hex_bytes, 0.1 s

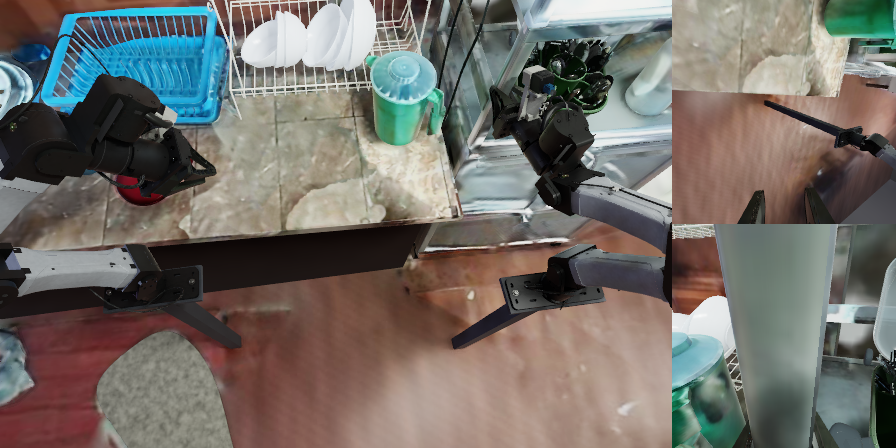R 325 691 587, -34 2 94, 94 1 34, 30. L -219 619 356, 54 81 25, 77 -59 23, 26. Camera 930, -1 92 39, 100 1 0

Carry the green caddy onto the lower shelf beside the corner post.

7FE8077E5800800800CA3800800800800800800B90
